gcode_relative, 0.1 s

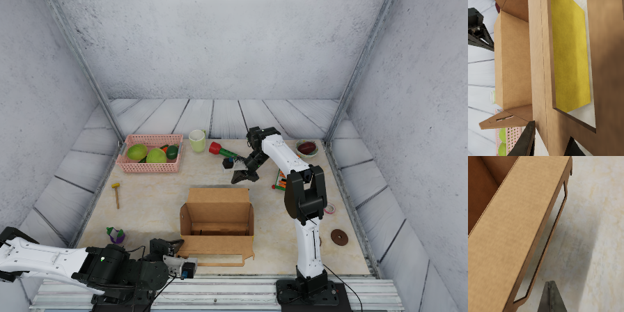R 348 -60 168, -23 62 -75, 93 36 1, 0. L 95 106 183, 64 -48 -60, -67 4 -75, 23. Camera -145 -56 875, 66 0 -75, 0 -100 1

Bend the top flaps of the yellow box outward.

T1 G91 G1 X0.1 Y0.0 Z0.5
T2 G91 G1 X0.0 Y0.0 Z0.0 A-0.3 B-0.2 C-0.2 S23.9
